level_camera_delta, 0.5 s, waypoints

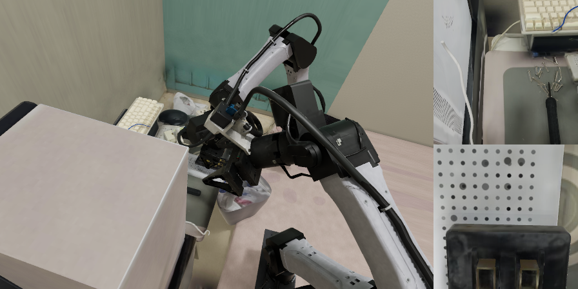R -12 672 565, -19 98 7, 35 0 94, 52. L 3 407 338, -80 54 25, 29 -1 96, 92. Camera 722, 1 73 69, 100 -1 0

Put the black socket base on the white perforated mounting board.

R495501497502501503489 L500500500
